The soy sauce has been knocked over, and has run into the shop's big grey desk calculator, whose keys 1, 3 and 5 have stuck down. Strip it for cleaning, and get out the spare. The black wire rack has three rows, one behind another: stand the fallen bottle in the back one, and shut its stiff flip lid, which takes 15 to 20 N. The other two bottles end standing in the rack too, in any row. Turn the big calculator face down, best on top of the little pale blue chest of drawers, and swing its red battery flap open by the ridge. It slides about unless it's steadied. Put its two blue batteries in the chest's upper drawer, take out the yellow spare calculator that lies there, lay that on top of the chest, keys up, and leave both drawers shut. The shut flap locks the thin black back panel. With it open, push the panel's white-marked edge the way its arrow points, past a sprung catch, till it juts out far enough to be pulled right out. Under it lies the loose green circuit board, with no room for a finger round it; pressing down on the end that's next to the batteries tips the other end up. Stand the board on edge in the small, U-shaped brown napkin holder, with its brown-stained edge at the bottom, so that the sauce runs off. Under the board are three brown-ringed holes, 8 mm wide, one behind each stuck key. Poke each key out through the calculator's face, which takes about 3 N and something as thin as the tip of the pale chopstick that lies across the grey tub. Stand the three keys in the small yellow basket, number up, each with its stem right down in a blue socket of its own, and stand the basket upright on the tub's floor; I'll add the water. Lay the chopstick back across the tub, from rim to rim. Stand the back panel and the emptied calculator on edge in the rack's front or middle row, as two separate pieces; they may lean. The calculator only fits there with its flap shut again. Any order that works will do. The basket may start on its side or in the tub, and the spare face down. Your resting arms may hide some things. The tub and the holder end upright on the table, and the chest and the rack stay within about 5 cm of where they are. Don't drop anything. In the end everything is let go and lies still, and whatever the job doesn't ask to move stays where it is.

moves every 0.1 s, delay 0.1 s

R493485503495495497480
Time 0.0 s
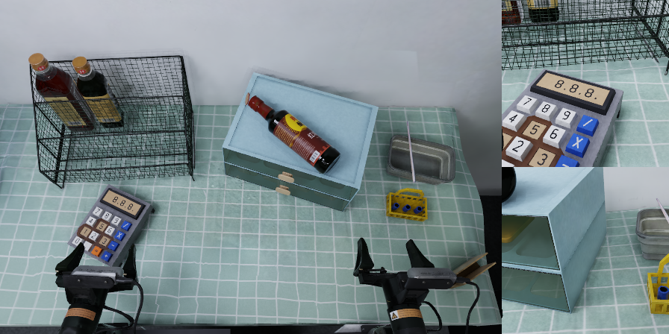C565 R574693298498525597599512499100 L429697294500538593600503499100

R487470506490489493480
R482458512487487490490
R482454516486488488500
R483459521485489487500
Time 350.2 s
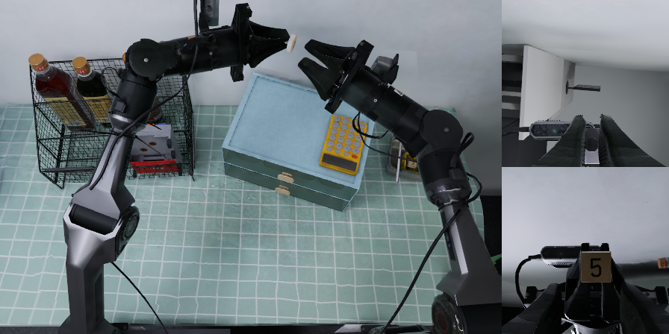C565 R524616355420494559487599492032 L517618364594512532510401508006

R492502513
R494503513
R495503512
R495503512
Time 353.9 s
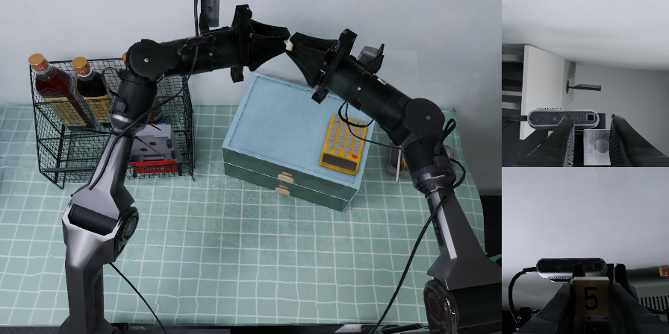C565 R519617360421495561488599492019 L517619364594512531511401507018

R524524479498501486490 L500498500
R525526475498500485490 L500498500
R525528473497500485490
R524529473496500485490
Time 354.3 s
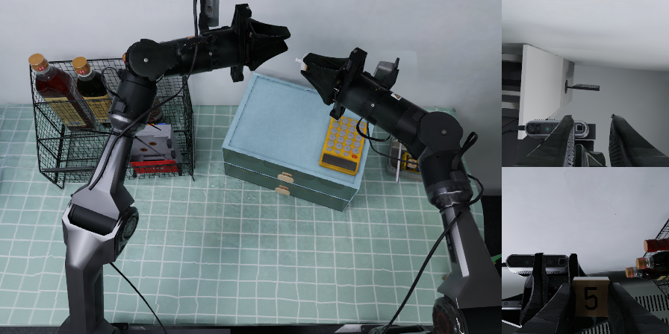C565 R527624354422508562502599490019 L517618364594512531510401508018

R525531475495500484490 L486502496501499502500
R525533477495501484490 L472503492501498504500
R524533480495501485490 L463503490503497506500
R525535489495501484490 L464504489506495509500
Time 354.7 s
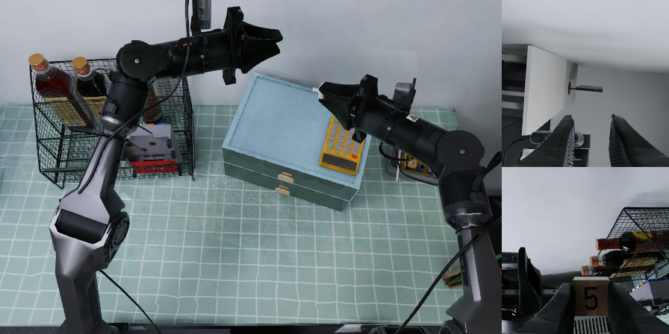C565 R535633347425524562518597485019 L512618363593514533512401508018

R526536496495501483490 L469509487507495513500
R523531500496500485490 L478511489506495513500
R523532506496500484490 L478515491506495514500
R525534512496500483490 L476517491506494515500
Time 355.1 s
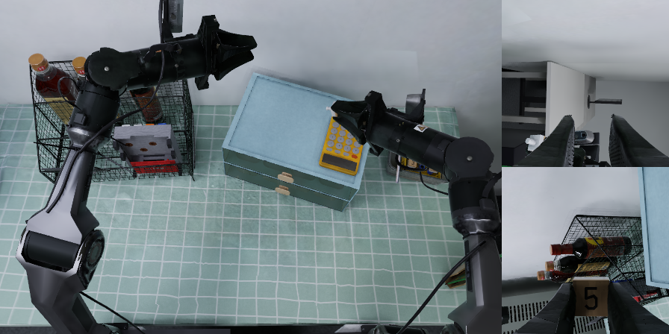C565 R542643345431538561534592480019 L502619358590521539522402502018

R525532515497500484490 L476517492506494515500
R528531516497499484490 L474517492507494516500
R530530515497499483490 L473518491507494516500
R530530514497498483490 L473518491506494516500
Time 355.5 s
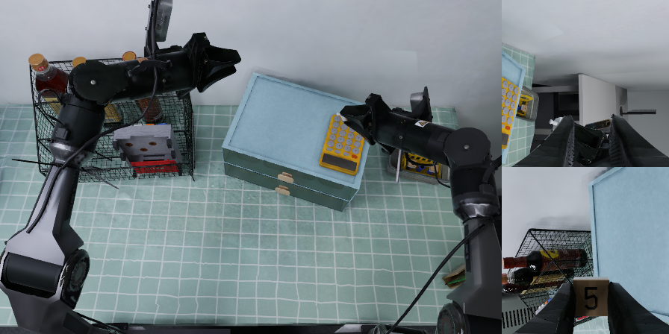C565 R550653351438552559549584477019 L495623355583532545537407498018

R531530513497498483490 L472519490506494516500
R532530512496498484490 L471519488506495516500
R533530511496498484490 L471519488506495516500
R535530510495498484490 L471520487506495516500
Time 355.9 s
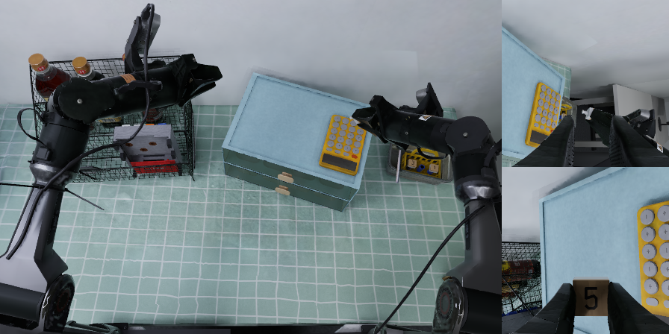C565 R559663355448564556563573474019 L486628350575542552552415494018

R536530508495498484490 L470521486506495517500
R536530507495498484490 L470522486505496517500
R537529506494497485490 L469522485505496517500
R538529505494497485490 L469522484505496517500
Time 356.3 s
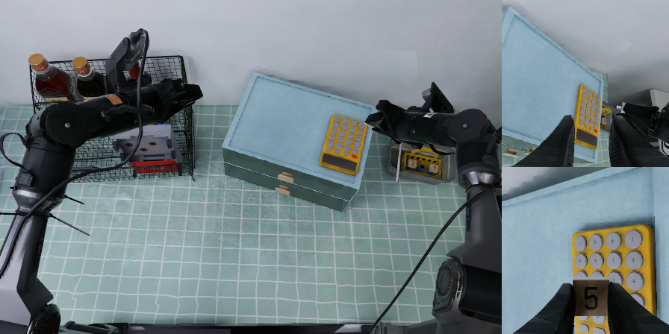C565 R570673359458575551574561472019 L478633345565550557565425492018

R538528504494497485490 L469523483504497517500
R539528503494497485490 L469523483504497517500
R540527501493497485490 L469524482504497517500
R540526500493497485490 L469524482504497517500
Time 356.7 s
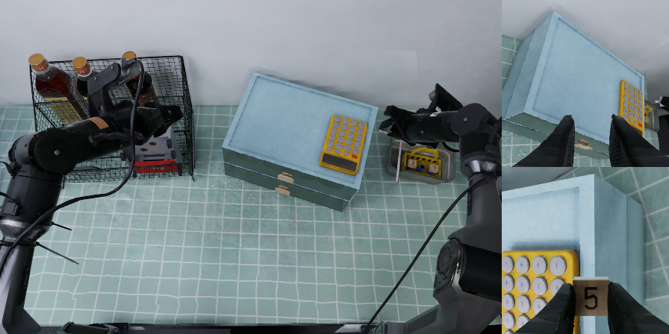C565 R581682361469584545584546471019 L469639338554558562578437491018

R540526499492497486490 L469524481504498518500
R541526498492496486490 L468525481503498518500
R541526497492496486490 L469525481503498518500
R542525495492496486490 L469525480503498518500
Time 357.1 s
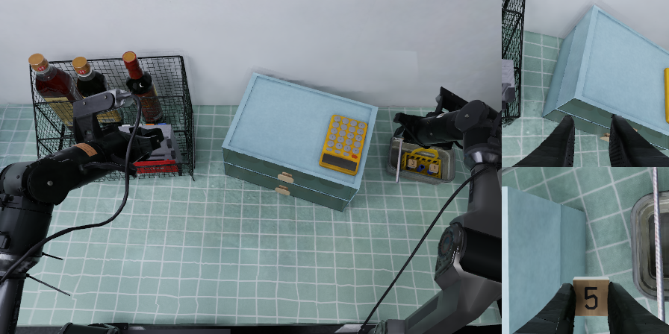C565 R593691362480591537590531471019 L459646331542564565587453490018

R542524494492497487490 L469525480503498518500
R542523493491497487490 L469525480503498518500
R542524492491496488490 L469526479502499518500
R541525491491496488490 L468528478502499519500
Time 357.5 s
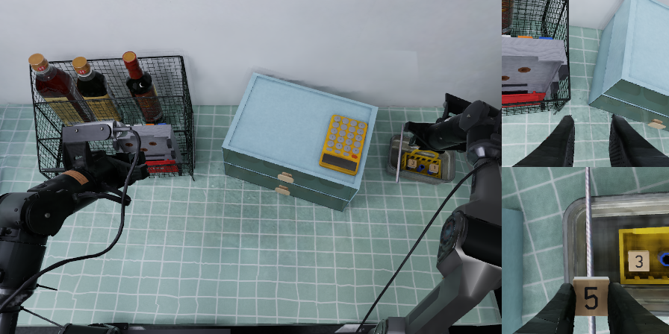C565 R605699361492596528595516472019 L451653324529568567595469490018

R538524491491496489490 L470526479501500518500
R529524493493498491490 L471526480501500518500
R521523496496498494490 L473524481501500517500
R515522498498499496490 L475522483501500515500
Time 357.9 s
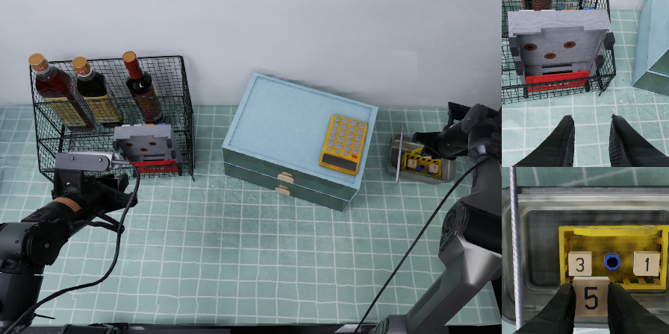C565 R614708359501598520597504475019 L442660316517571568599487489018

R513520498499499497490 L478519486501499513500
R510519497 L486513492500499508500
R508517497 L492508497500499505500
R506515497 L495504500
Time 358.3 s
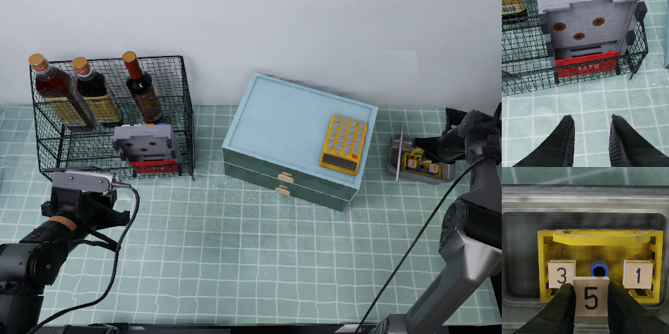C565 R617714359502598519597502476019 L436665312508572569599499489018

R505513498 L497504500
R505512498 L497504500
R505511497 L497504500
R505512497 L498503500
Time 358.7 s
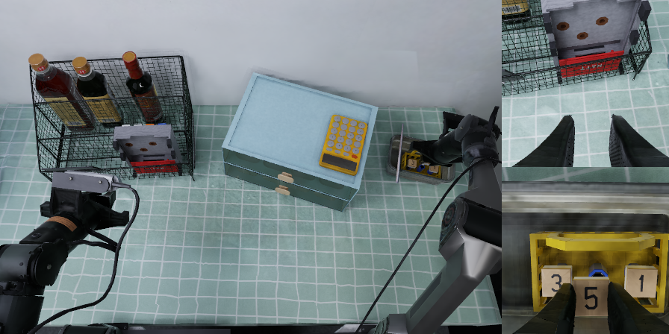C565 R617717359503598519597502476019 L436665312507572569599500490018

R504511497 L499502500
R504508497
R504505497
R504503497
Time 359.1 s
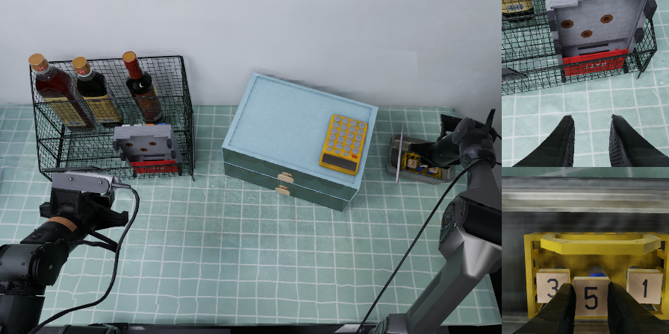C565 R617720359503598519597502476019 L435666312506572569600501490018

R504502497
R504502498
R503501498
hold
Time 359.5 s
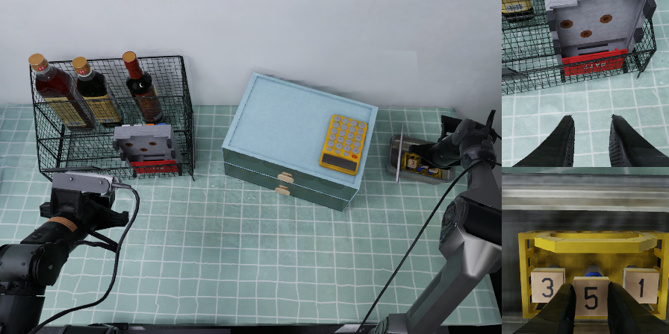C565 R618720359503598519597501476019 L435666312506572569600501490018

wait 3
R500499501
R501499502
R501499502
hold
R501498502
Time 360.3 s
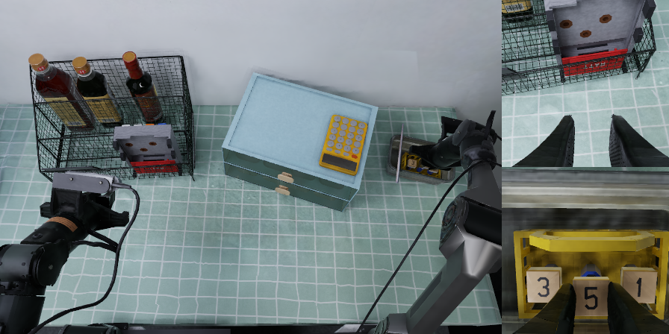C565 R618721358503598518597501476019 L435666312506572569600501490019

R501498502
R501498501
hold
hold
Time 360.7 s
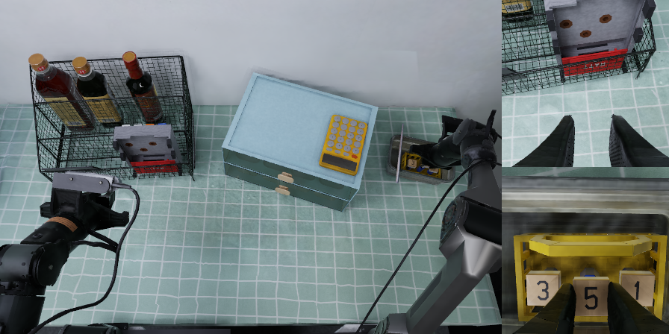C565 R619721359504598519597501476019 L435666312506572569600501490019

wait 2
R499502499
R499504499
R499506499499500501490
R499507499
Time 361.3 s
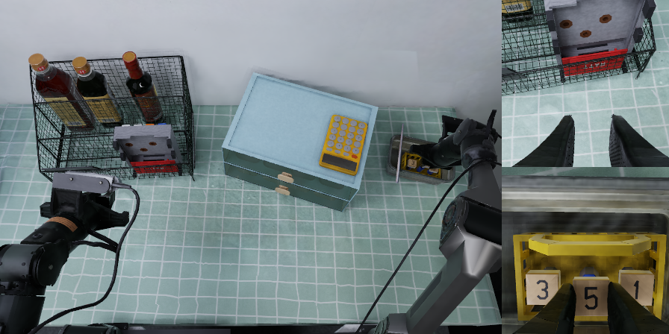C565 R619721359504598519597501476019 L435666312506572569600501490019

R499508498
R499508498498500501490
R499510498
R498512497
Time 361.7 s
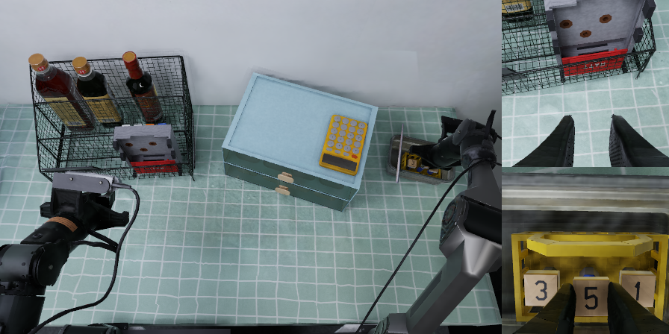C565 R619721359503598518597501476019 L435666312506572569600501490019

R498512497
R498512497
R498512496497500502490
R498511496498500502490
R498511496
R499506497
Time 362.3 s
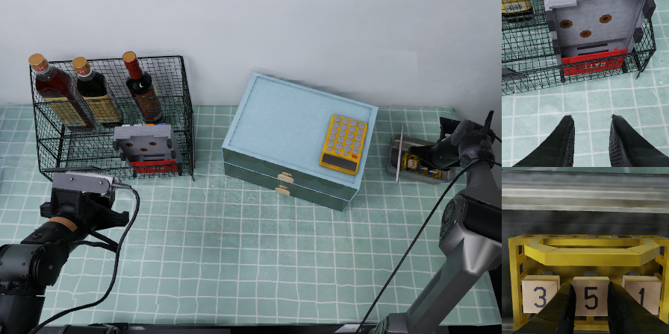C565 R618724358503599517597501477019 L435666312506572569600501490019

R499502498
R499502498
R499501499
hold
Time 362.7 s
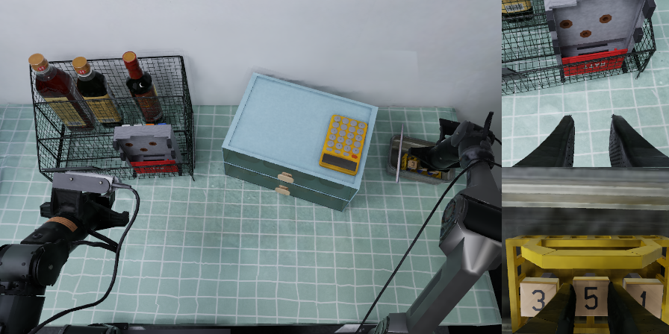C565 R619724358502599517597502477019 L435666312506572569600501490019

hold
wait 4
R500500499500500500514
R500499500501500500505
hold
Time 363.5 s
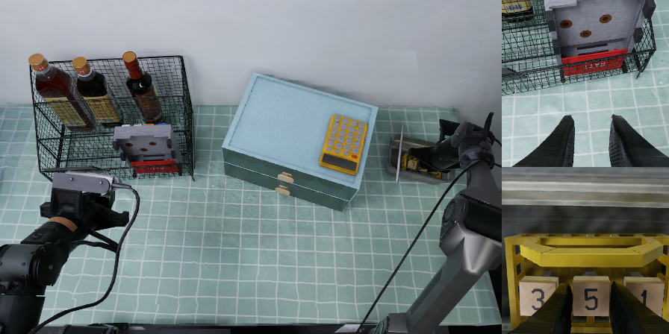C565 R618725357502599516597502477024 L435666312506572569600501490019

R501495504
R502493505
R502493505
R501476502
R500458498
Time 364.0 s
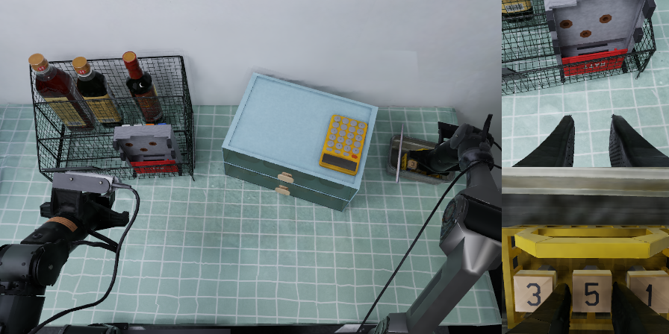C565 R618725357501599515597502477023 L435666312506572569600501490019

R498446493503500499500
R497443488504500498500
R495445483506500497500
R493448482508500497500
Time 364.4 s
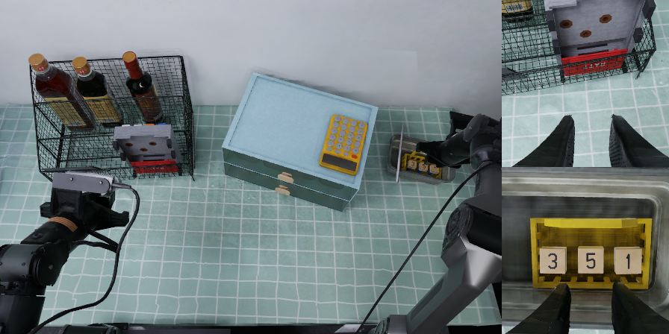C565 R618709355503598520597502477023 L435666312506572569600501490019

R491451479508500497500
R491453478508500497500
R493469484505500498500
R496485491
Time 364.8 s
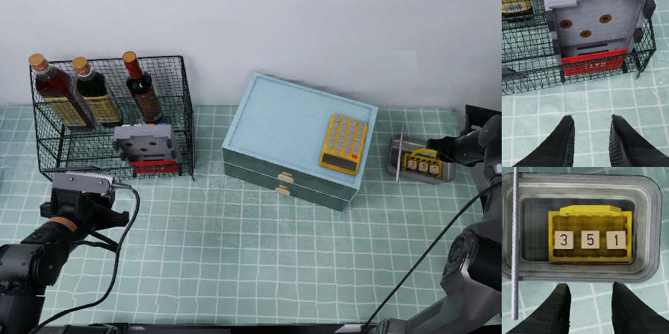C565 R616692350508595531597500477023 L435666312506572569600501490019

R498498495
R498503496
R498502497
R498501498
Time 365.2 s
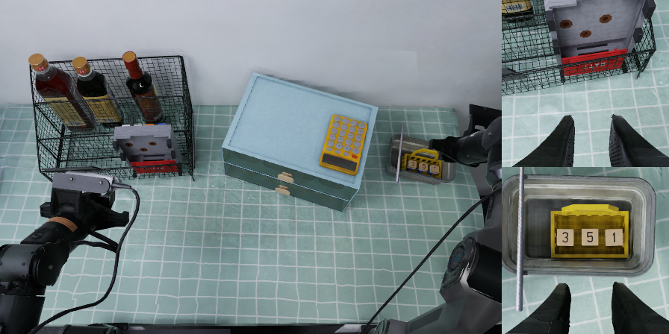C565 R615690348508594532597500477023 L435666312506572569600501490019

R499500498
hold
hold
hold
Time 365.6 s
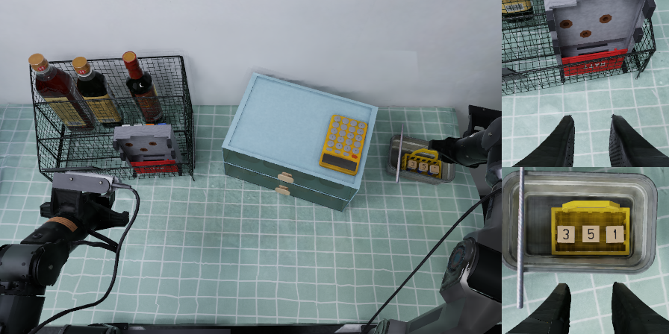C565 R615690348508595531597500477023 L435666312506572569600501490019

hold
hold
hold
hold
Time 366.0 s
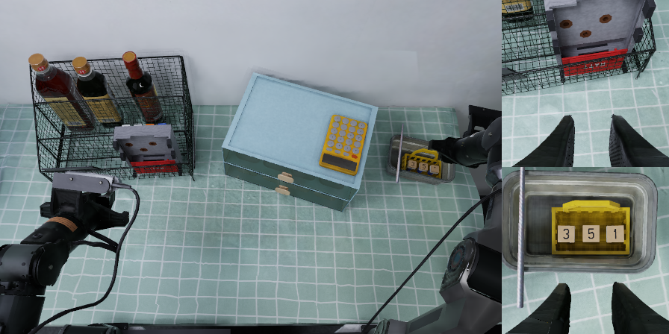C565 R615690348508595531597500477023 L435666312506572569600501490019

hold
hold
hold
hold
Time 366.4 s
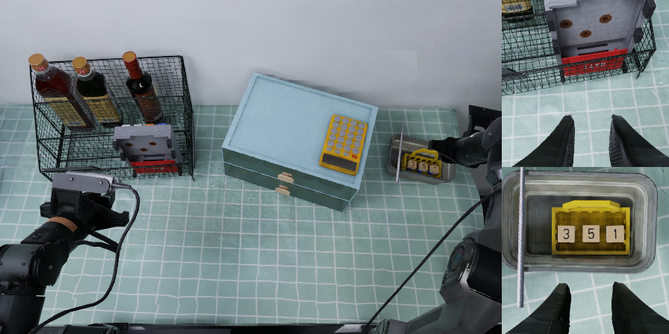C565 R615690348508595531597500477023 L435666312506572569600501490019

hold
hold
hold
hold
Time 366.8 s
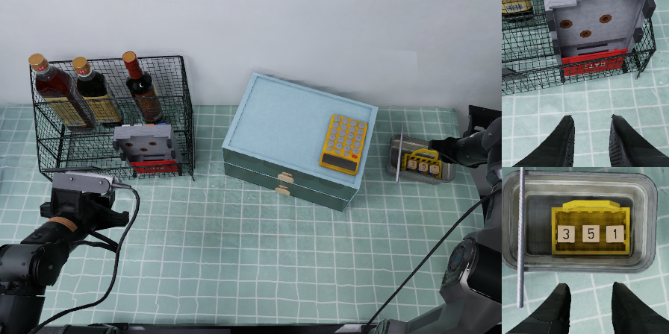C565 R615690348508595531597500477023 L435666312506572569600501490019

done
